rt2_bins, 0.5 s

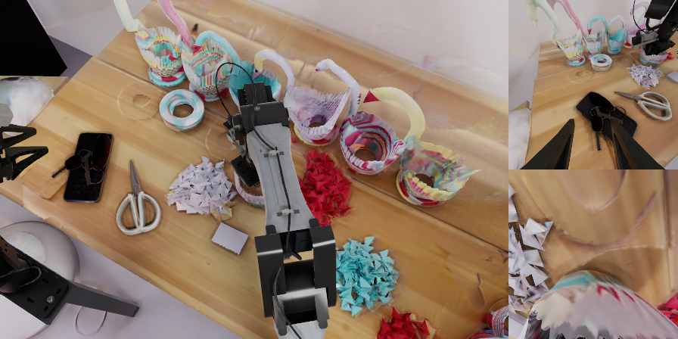R 408 2 18, 4 3 -100, 90 -44 2, 17. L 224 395 125, 81 -37 -46, -41 -91 1, 50. Camera 112 -144 778, 36 20 -91, 48 -88 0

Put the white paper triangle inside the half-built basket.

0 131 130 141 130 126 128 213 128 128 128 128 128 128 116
